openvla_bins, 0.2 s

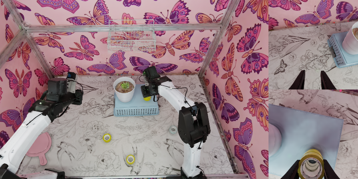R 80 17 958, -14 17 97, 96 -22 18, 43. L -283 16 808, 13 -22 97, 99 12 -11, 30. Camera 892, 0 -63 -77

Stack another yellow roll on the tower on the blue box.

129 128 128 128 128 128 189 128 128 128 128 128 128 84
